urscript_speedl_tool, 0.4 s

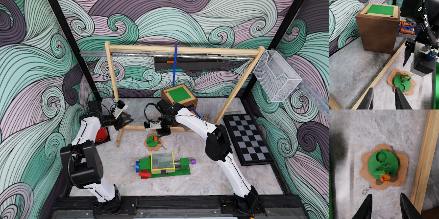R -38 791 486, -42 91 -2, -13 -4 99, 37. L -191 677 513, 77 45 46, 54 -6 -84, 30. Camera 888, 0 76 65, 100 0 0

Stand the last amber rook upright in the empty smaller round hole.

speedl(in_tool([0.000, 0.001, 0.005, -0.01, 0.00, 0.00]), a=5) # right
rq_move(153) # right
speedl(in_tool([-0.001, -0.001, 0.000, 0.00, -0.01, 0.00]), a=5) # left
rq_move(174) # left
